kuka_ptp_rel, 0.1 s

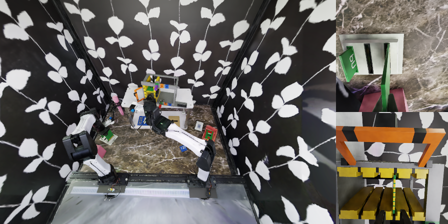R joints 58 102 103 -1 47 -91, 380 55 436, 99 17 -1, 1 1 100, 18. L joints 22 99 80 -70 -1 46, 291 426 113, 1 0 -100, -41 -91 0, 3. Camera -125 -57 908, 64 0 -77, 2 -100 2

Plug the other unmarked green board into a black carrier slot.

R: PTP_REL {A1 0.04, A2 0.17, A3 0.23, A4 -0.04, A5 0.13, A6 -0.12}
R: GRIP(18.4)
L: GRIP(0.0)
